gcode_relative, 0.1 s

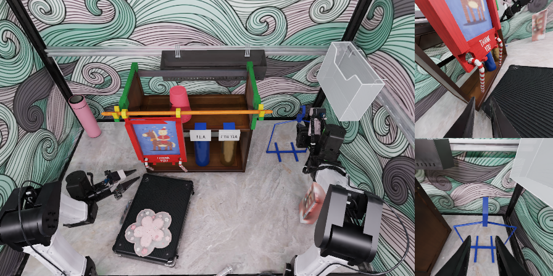R 475 -407 238, 97 2 -25, 2 -100 0, 42. L 340 214 135, 57 -81 -11, -77 -49 -41, 26. Camera -127 -54 880, 65 0 -76, -1 -100 -1

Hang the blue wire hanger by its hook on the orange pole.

T1 G91 G1 X5.2 Y-0.9 Z-0.2 A0.0 B0.0 C-0.2 S42.2
T2 G91 G1 X0.0 Y0.0 Z0.0 A0.0 B0.0 C0.0 S26.2
